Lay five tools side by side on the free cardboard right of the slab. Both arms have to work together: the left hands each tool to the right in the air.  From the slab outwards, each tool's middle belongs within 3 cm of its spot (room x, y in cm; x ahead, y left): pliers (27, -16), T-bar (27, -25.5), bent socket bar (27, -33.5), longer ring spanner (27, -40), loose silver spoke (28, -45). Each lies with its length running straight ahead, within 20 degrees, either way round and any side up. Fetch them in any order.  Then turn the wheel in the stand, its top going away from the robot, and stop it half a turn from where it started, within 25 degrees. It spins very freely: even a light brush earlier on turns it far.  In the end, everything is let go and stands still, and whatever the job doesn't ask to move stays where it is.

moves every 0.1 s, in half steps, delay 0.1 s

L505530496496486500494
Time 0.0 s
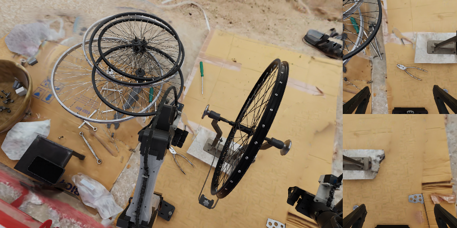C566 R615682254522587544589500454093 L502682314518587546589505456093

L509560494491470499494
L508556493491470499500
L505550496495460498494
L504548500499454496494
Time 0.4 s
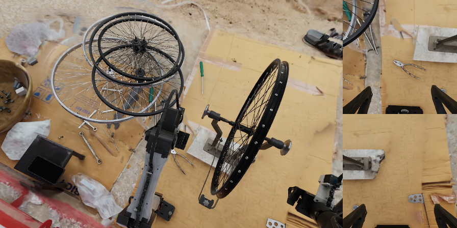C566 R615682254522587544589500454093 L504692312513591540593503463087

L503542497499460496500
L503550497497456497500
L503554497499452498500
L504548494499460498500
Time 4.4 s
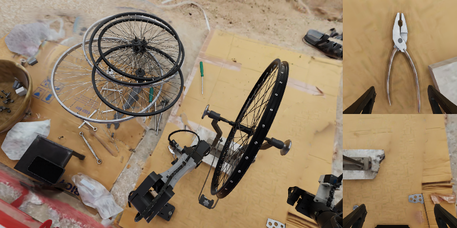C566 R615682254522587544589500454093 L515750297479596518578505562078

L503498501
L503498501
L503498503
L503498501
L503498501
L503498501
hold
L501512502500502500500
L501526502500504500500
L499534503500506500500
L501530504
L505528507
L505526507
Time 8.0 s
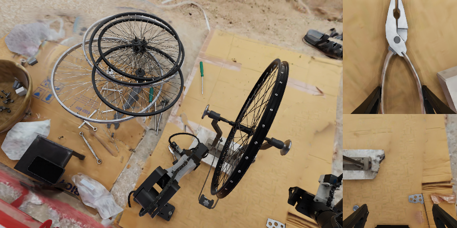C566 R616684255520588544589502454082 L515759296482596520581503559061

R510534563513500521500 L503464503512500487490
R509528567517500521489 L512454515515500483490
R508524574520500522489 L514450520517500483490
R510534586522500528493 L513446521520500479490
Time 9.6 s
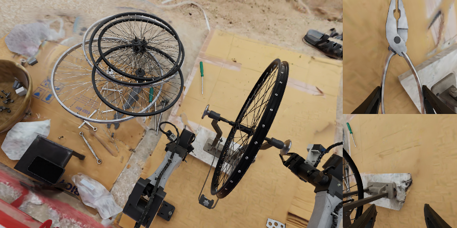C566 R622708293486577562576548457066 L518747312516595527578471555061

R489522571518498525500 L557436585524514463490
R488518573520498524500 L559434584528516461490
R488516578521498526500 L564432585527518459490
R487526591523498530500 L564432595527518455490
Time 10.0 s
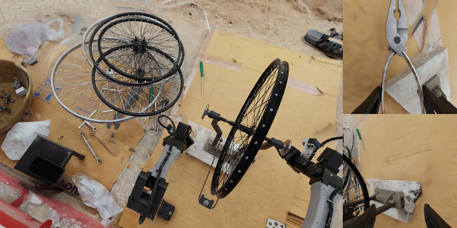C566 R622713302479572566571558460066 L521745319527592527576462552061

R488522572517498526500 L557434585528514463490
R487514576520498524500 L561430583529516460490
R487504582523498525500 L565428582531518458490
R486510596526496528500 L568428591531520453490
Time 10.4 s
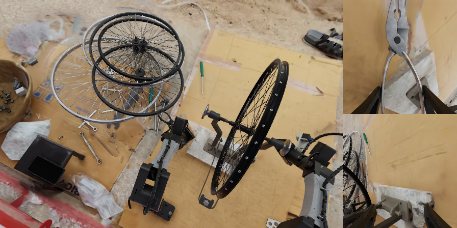C566 R621720312471565570562568462066 L525745326539588527573452549061

R487508576520496522500 L560428580529516460490
R485506575520496524500 L565424577531518460490
R484498579525496525500 L571422577532520457490
R482502595528496528500 L577422586533522453490
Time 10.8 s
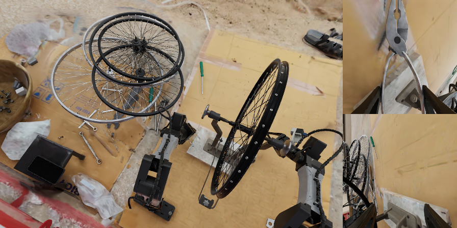C566 R619725324464556575553578467066 L530745333552581526568442545061

R485502575522496523500 L565424573531518460490
R480504575521494526500 L568422570531520460490
R480498581524494527500 L575418569532522455490
R479500594526494528500 L582418577532524451490
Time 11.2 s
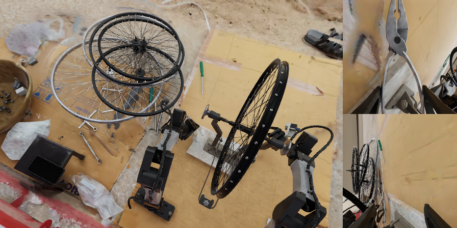C566 R618730334458546578542586472066 L535745338563574525562433541061

R467510595525494531500 L587420578533524448490
R459512592526494533500 L587416573533526448490
R456506589526494533500 L587412569533526448490
R453496587528494532500 L591410567534530446490
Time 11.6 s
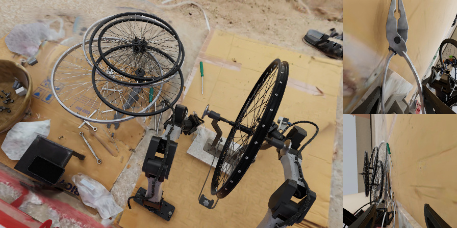C566 R613736346453535581530593478066 L542747345573564522555425536061

R448488585530494531500 L594410564534532444490
R453484570526496526500 L587410556533530448490
R449484566526496526500 L595410549534536446490
R447486566524496527500 L605410542537540442490
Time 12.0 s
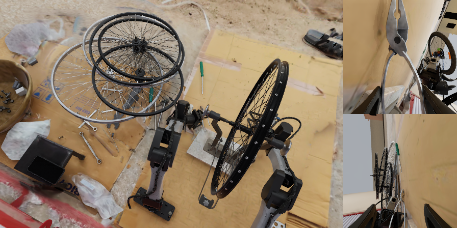C566 R606739357448520583515598486066 L550748353584550518544416531061

R452486562522498523500 L612412539538546440490
R456492552519498520500 L612414527538550440490
R469490536515500516500 L602414509540552443490
R485486527515502511500 L595410497541552445490
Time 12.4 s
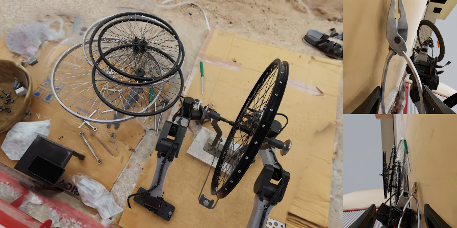C566 R597741367444507583503600494066 L565750360595529507527406521061

R497484519511502506500 L583410487541550451490
R501486513510502503500 L575424477537548457490
R499490509507502502500 L561430474535542464490
R498496507506502500500 L548436475532536468490
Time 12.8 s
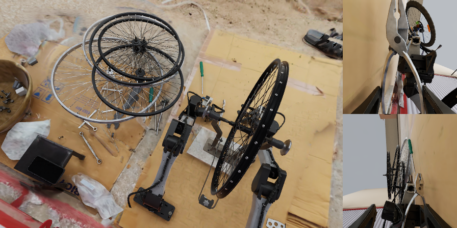C566 R597739368445503583500600496066 L575748361599514494514402510061

R500498504506502500500 L535440475529530476490
R498498505506502498500 L526444479526524479490
R485502517 L518446480524518484490
R474506526 L515448483525516486490
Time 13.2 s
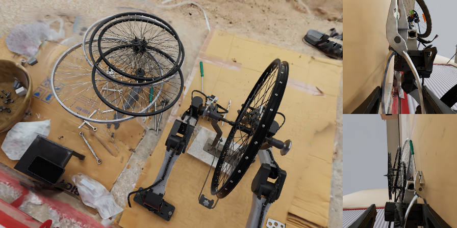C566 R597739369445502584500600498066 L579747360599506485507400506061

R467506530 L513448484523512489490
R474510521 L514448486525512488490
R482512516 L515450488525512488490
R493514514 L513450490523510489490
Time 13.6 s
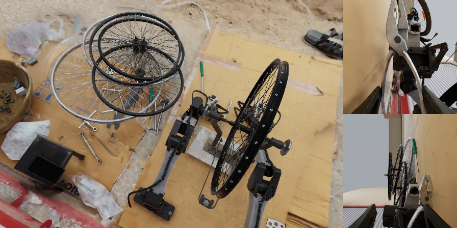C566 R591738373444500583501600501066 L580746359598505482506400505061

R495516515 L509458494522506489490
R491516514 L501474497514502492490
R486518514494500502500 L497484503509500494490
R484516513494500502500 L498490505
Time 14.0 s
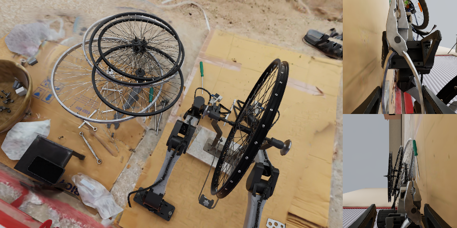C566 R591738375445499584501600501066 L581741357598503479502400497061

R485516512494500502500 L498494507
R492514507492500501500 L500500504
R498512505494502500500 L500504504
R501512502494502500500 L501506502
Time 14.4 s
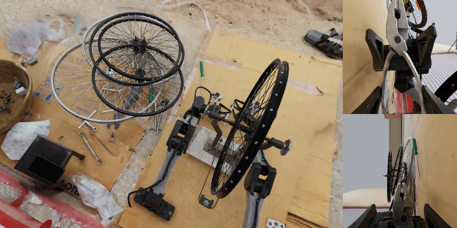C566 R588739376445499583501600501066 L581740357598502478501400495061

R501510502 L501506502
R500510500 L501506502
R500510500 L501504502
R500508500 L501504502
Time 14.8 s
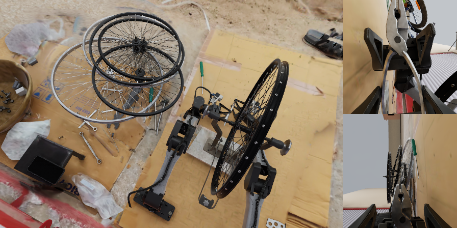C566 R589739377446500584500600500066 L581740357598502478501400495061

R498506501 L501504502
L501504502
hold
hold
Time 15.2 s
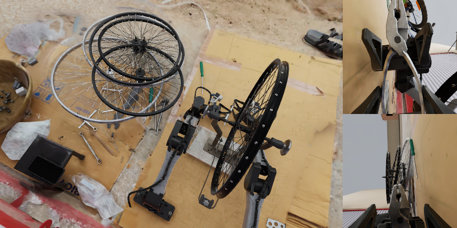C566 R589740377446502584500600498066 L581740357598502478501400495061

hold
hold
hold
R500498500500500500460
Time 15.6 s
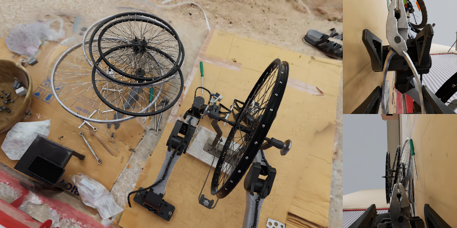C566 R588741377446502584501600498066 L581740357598502478501400495061

R500500500501500502460
R500500500501500502460
R500498500501500502473
R499498498501498502475
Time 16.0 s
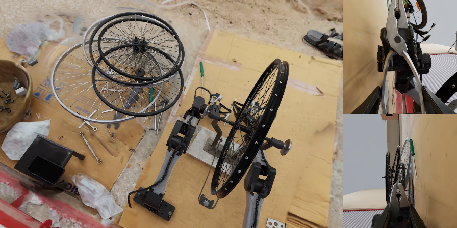C566 R588741377446502584500600498026 L581740357598502478501400495061

R499498498501498502475
R499498498501498502475
L500500500498500501526
L500500500500500500526
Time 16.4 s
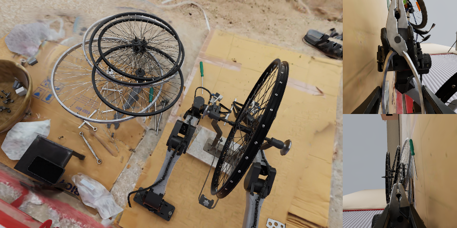C566 R588741377446502584500600498026 L581740357598502478501400496062

L500500500500500500523
R503484501 L499504498
R501474502507500497490 L499506496
R501474502507500497490 L499506496
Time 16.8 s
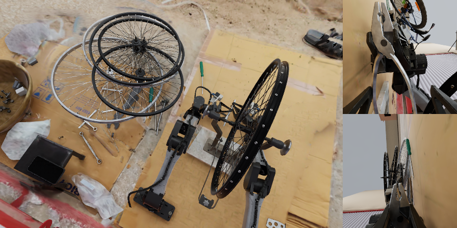C566 R588744376446503584499600496026 L581740358598502479501400495086

R501476502506500498490 L499506496
R529470493508504493490 L477500507501496502492
R558464483508506488490 L457494517503494501492
R574460475509508484490 L443486525504494500495
R595440480510514477490 L450456533513488499473
R605412488514518471490 L468434528519484499473
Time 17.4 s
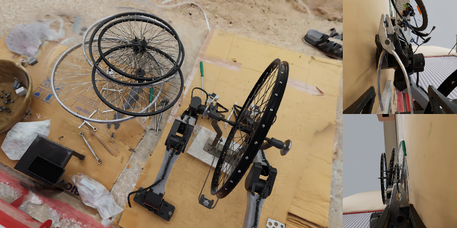C566 R593748374447506585501600493026 L576743360598503483502400495072

R603390498517518467490 L487420520523482497486
R567398501515512473490 L499432513519488499500
R561404497512510470490 L496444512520484501479
R567410489506512467490 L492456512517478504479
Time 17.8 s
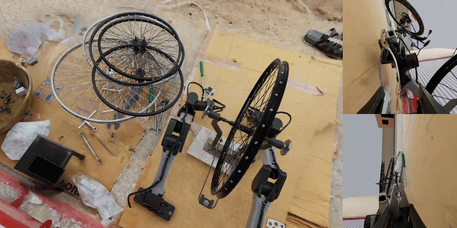C566 R608743373454509589512599496026 L573734364600503491501401484047

R571410485504512466490 L489460511517476504489
R580404468500512463490 L480456510520474507490
R585404453495512461490 L472460507524472512490
R573414452494508464490 L471470503520476513495
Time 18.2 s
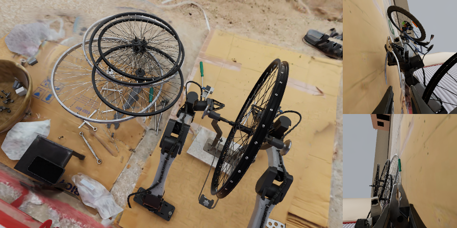C566 R616739370459517590524597493026 L571730364600506502506403477025

R560428440487504462490 L457482500522474517500
R549450427478502461490 L443496497521472522500
R532468434477500468490 L446504494515476522500
R525478421474498467490 L439506492517476526500
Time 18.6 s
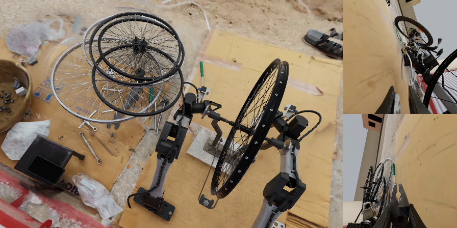C566 R626731363466528590540591487026 L565729363598513516518407469022

R520484410473498464490 L432508486520476529500
R513486419476498471490 L442508484514480525500
R507486413477496468490 L435510483515480526500
R501488409476494466490 L430516480514480531500
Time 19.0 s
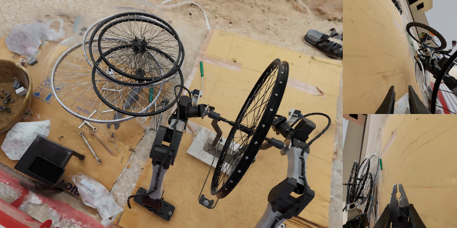C566 R629732353471544585552582476026 L556730361593523529533413465022

R495492416477494470490 L435518476509484529500
R494494414477492468490 L428516477510484530500
R497496411476492466490 L425518474511482532500
R496498413477494470490 L431520472507484529500
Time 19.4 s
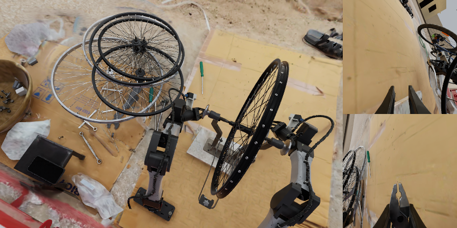C566 R629735341476559577566568468026 L545733357584535540550422463022

R499502410477494468490 L426522471506484532500
R500506408476494466490 L422522471508484536500
R498506415477494470490 L428522470506486532500
R498510413475494469490 L424522470507486534500
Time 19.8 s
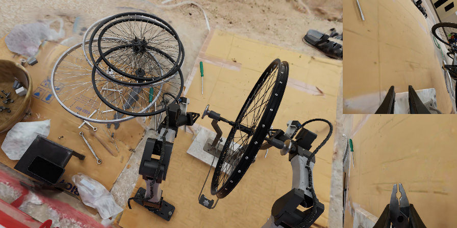C566 R628739329483570569575554463026 L534736353574546549565433465022

R499514410474492467490 L421522469505486535500
R497512415476494471490 L427522469502488532500
R495516412476492471490 L423522468502486533500
R495520412473492470490 L418522466504486537500
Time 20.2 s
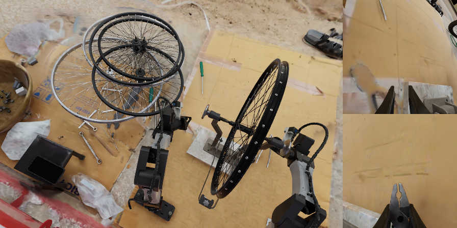C566 R628743320491578561582541460026 L525738351564553556576444467022

R494516419476492471490 L426524465502488533500
R494518419475490469490 L420522467501488534500
R494520414472490468490 L418524466501488536500
R493518423476490471490 L424524466498488533500
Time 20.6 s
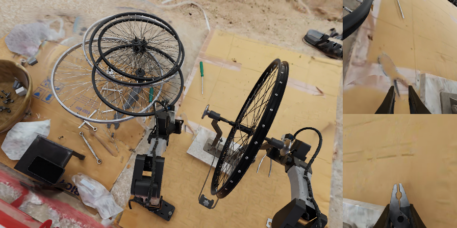C566 R628749307501587550588522459026 L511741347548562562587460472022

R492522426476490471490 L421528464499488535500
R491524428476488471490 L420532465498488538500
R491522435479490474490 L427532467496490534500
R493524451484492481490 L425538467494490535500
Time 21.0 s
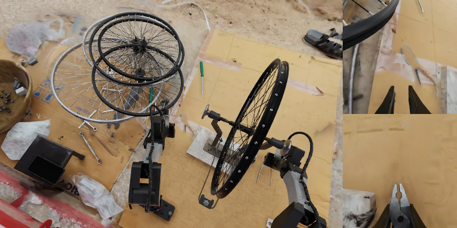C566 R627754299509591541591509461026 L501744343534567566594474477022

R498524468490494487490 L423542468495488536500
R499520477494496490490 L430540470494490533500
R496522480493496494490 L428540470494490535500
R494528479492498497490 L428536477497490536500
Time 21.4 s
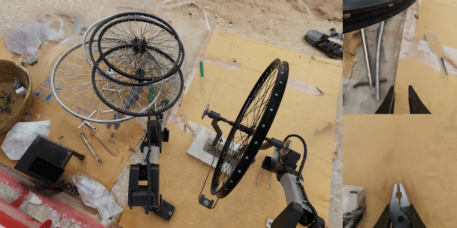C566 R627758296514591539593502462026 L491750340519573566598490483022

R489530478491498499490 L430538476496490534500
R489530477491498499490 L454526482499492524500
R485530474490498502490 L475514491499496513500
R485528474488498503490 L489510494498498505500
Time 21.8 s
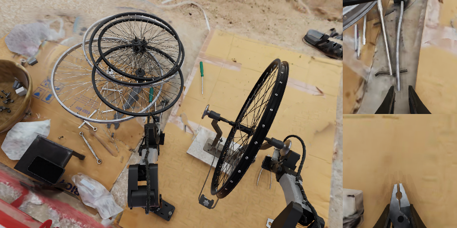C566 R628758297516590541593501462026 L482754337505575566599505487022

R485526474488498503490 L493508494
R485526474488498503490 L497508493
R485526474486498503490 L497508493
R488522475488498503520 L497508493
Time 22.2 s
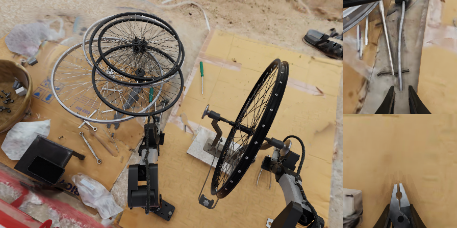C566 R628759296516590541593501463026 L481754337504575566599507487022

R490516480490498502520 L497508493
R493512483493498503518 L500508494
R492512484493500503500 L502508493
R492512486493500503500 L502506495
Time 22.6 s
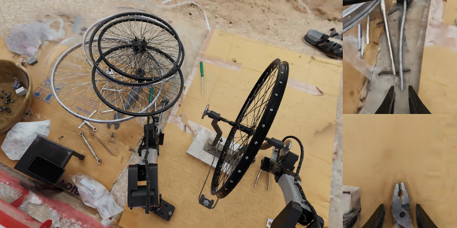C566 R627760295515591539593500464044 L481754337503575566599507488022

R494510490495500504500 L502506495
R497488493 L501504497
R499472496 L501504497
R499460498
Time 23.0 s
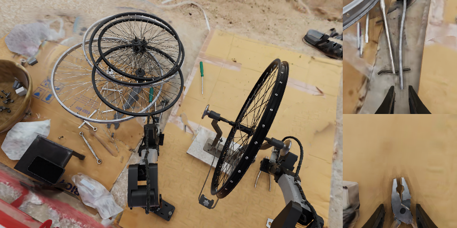C566 R626761293514592536593500464044 L481755337503575566599506487022

R501450504
R506442509
R507438512507500497500
R508438516509500496500
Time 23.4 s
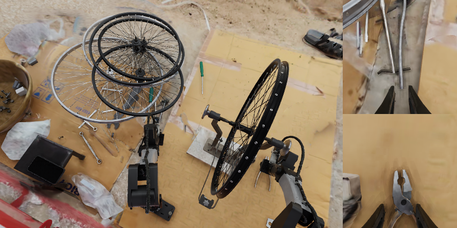C566 R625760292512594533593500464044 L481755337503576565599506487022

R508440516509500496500
R510442515509500496500
R510442515511500496500
R510446515510500494500
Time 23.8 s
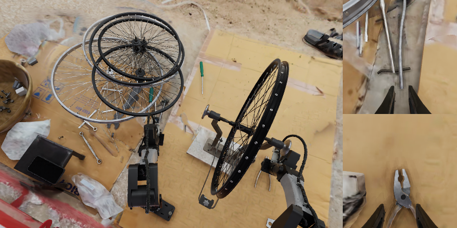C566 R625757292512594532593501464044 L481755337503576565599506487022

R510452515510500494500
R511456517511500496500
R509458518511500496500
R512458519511502496500
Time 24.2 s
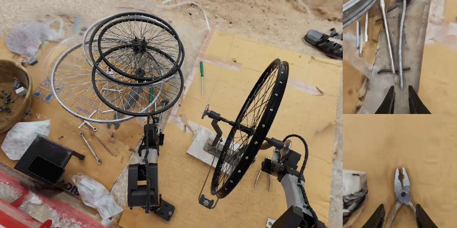C566 R625756291512594532593501464044 L481755337503576565599506487022

R512458519511502496500
R511462517511502496500
R506474510507502497500
R503490503
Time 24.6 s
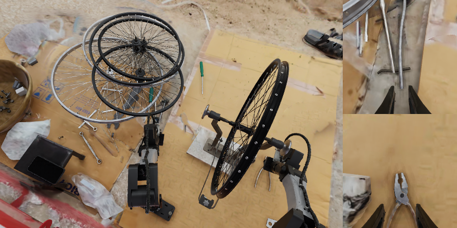C566 R626751293514592536593500464044 L481755337503576565599506487022

hold
R500504500
R500504500
R500504500
R502504499
R500504500
R500504500
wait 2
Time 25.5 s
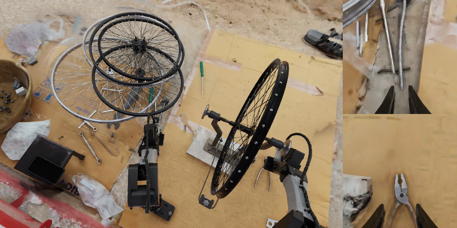C566 R626750294515592537593500463044 L481755337503576565599506487022

hold
L501520508496506501500
L500540515491514504500
L499546520491516504500
L498528529498516501500
L500510528506512500500
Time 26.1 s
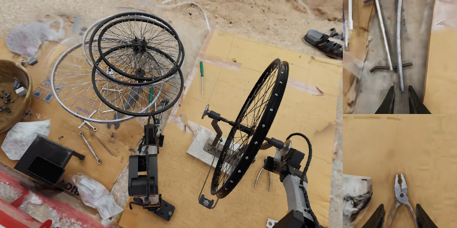C566 R626750294515592537593500463044 L480763336504581558598507483022

L504508522506508500500
L507504517506506498500
L508502510504506499500
L507500508
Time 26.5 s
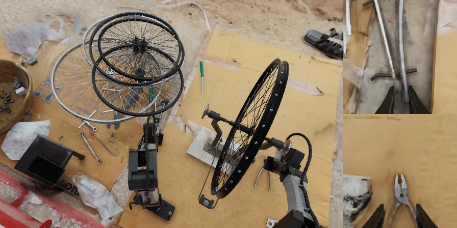C566 R626750294515592537593500463044 L480765338505580560598508481022

L507500506
L506500504
L506500504
L506500504501502497478
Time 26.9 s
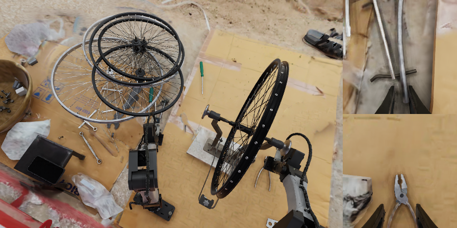C566 R626750294515592537593500463044 L480765339505580560598508480022

L505500502501502497478
L501500502500500500491
L501500502500500500492
L501500502500500500492
